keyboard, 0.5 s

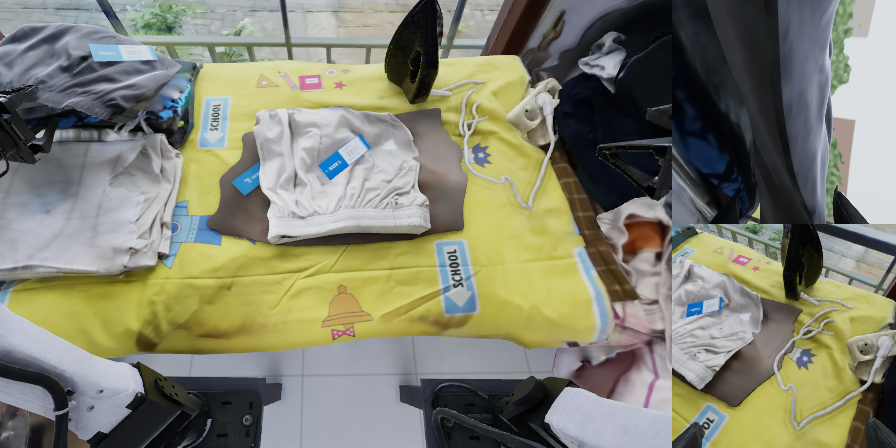R 345 311 255, -47 54 70, 84 2 54, 92. L -497 427 411, 18 29 94, 1 -96 29, 52. Camera 562, -1 91 41, 100 1 0

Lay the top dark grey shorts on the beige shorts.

L> x40
